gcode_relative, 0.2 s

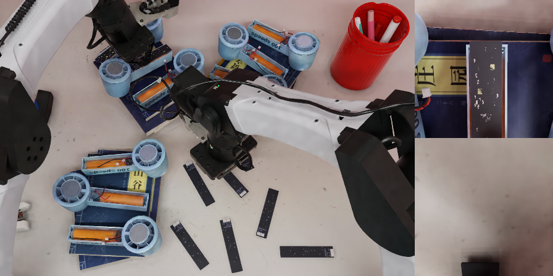R 280 -42 13, 0 0 -100, 62 -78 0, 19. L 480 114 99, 14 -19 -97, -78 -62 1, 30. Camera -2 -3 711, 44 -2 -90, -2 -100 1

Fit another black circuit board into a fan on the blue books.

T1 G91 G1 X-0.6 Y-2.2 Z14.4 A5.9 B0.6 C-1.2 S0.0
T2 G91 G1 X-1.6 Y0.1 Z22.5 A-1.6 B-2.2 C0.3 S33.0
